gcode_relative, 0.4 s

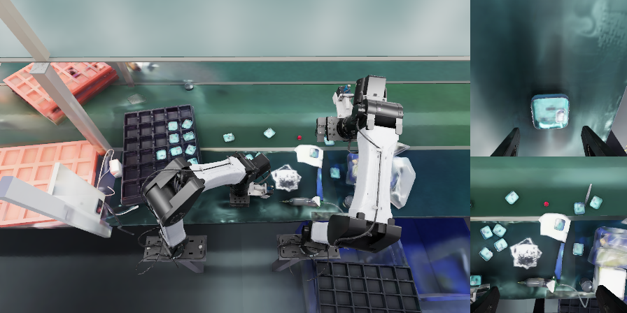R 277 -273 305, 44 1 -90, 0 -100 -1, 95. L 170 10 35, -2 4 -100, -100 1 2, 61. Camera -150 35 929, 49 -2 -87, -1 -100 1

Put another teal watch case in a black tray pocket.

T2 G91 G1 X0.5 Y1.6 Z-0.4 A-0.3 B0.0 C0.2 S60.8
